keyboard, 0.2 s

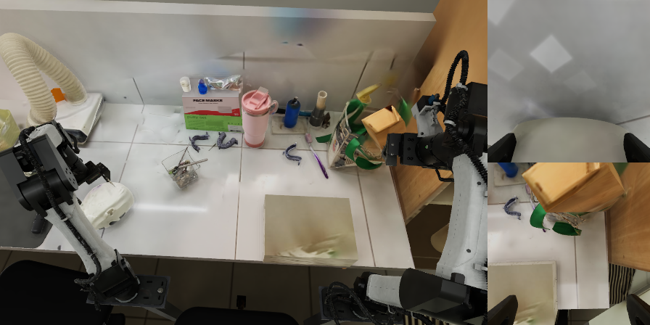R 374 565 379, 3 88 47, 100 1 -8, 94. L -467 853 424, 21 95 -22, 67 2 74, 94. Camera 884, 0 85 53, 100 0 0

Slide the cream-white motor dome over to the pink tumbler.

L> d6 s14 q8
